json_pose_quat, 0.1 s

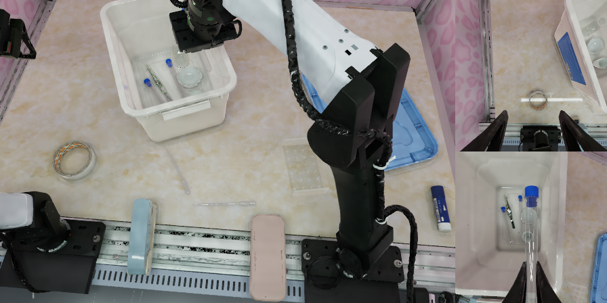R 350 29 225, 36 20 -91, 41 -91 -4, 13. L 266 348 268, 34 0 -94, 0 -100 1, 70. Camera -100 -60 700, 43 3 -90, 8 -100 0
{"right": {"position": [0.350, 0.029, 0.225], "rotation": [0.061, -0.957, -0.204, -0.199], "gripper": 0.013}, "left": {"position": [0.266, 0.348, 0.268], "rotation": [0.003, 0.985, 0.000, 0.171], "gripper": 0.070}}

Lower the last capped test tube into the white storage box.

{"right": {"position": [0.357, 0.051, 0.202], "rotation": [0.062, -0.951, -0.229, -0.199], "gripper": 0.000}, "left": {"position": [0.266, 0.348, 0.267]}}
